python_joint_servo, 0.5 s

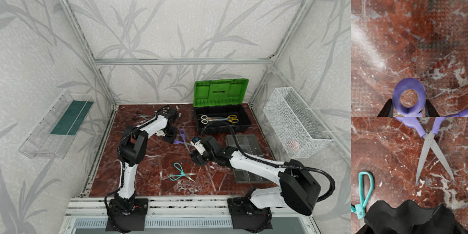R joints 43 80 43 -18 -2 4, 243 -62 92, 38 43 -82, 67 -74 -7, 77. L joints -28 121 93 -56 10 -96, 363 80 55, 1 -20 -98, 93 -37 8, 32. Camera -111 52 879, 63 1 -77, 0 -100 -1
right.servo_j([0.757, 1.394, 0.750, -0.322, -0.043, 0.066])
right.gripper.move(0.077)
left.servo_j([-0.491, 2.110, 1.625, -0.972, 0.169, -1.673])
left.gripper.move(0.032)

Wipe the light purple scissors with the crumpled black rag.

right.servo_j([0.707, 1.847, 1.086, -0.836, 0.006, -0.003])
right.gripper.move(0.036)
left.servo_j([-0.497, 2.223, 1.641, -0.969, 0.169, -1.679])
left.gripper.move(0.047)
